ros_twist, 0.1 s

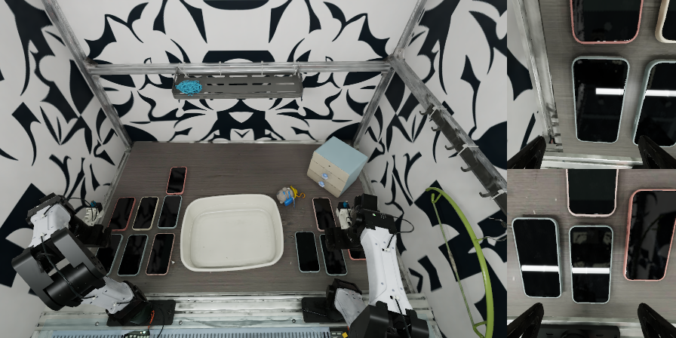R 174 -342 114, 19 1 -98, 1 -100 -1, 90. L 196 491 84, 4 5 -100, 1 -100 -5, 90. Camera -128 -42 885, 63 -1 -78, -2 -100 0

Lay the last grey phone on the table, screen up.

right_twist: {linear: {x: 0.000, y: 0.000, z: 0.000}, angular: {x: 0.00, y: 0.00, z: 0.00}}
right_gripper: {position: 0.090}
left_twist: {linear: {x: -0.021, y: -0.001, z: 0.080}, angular: {x: 0.04, y: -0.01, z: 0.03}}
left_gripper: {position: 0.090}
